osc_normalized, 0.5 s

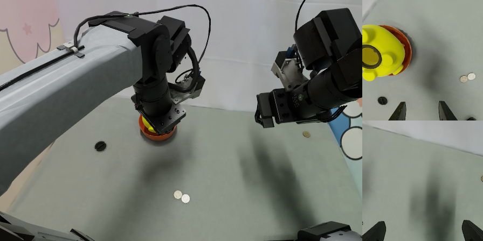R 264 -185 195, 36 3 -93, 8 -100 0, 88. L 271 72 167, 14 -9 -99, -79 -60 -6, 39. Camera 3 49 561, 57 -4 -82, -4 -100 1

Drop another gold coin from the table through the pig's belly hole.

[0.000, 0.000, 0.000, 0.000, 0.000, 0.000, -0.90, -0.367, -0.080, -0.342, 0.133, 0.059, -0.828, 0.12]
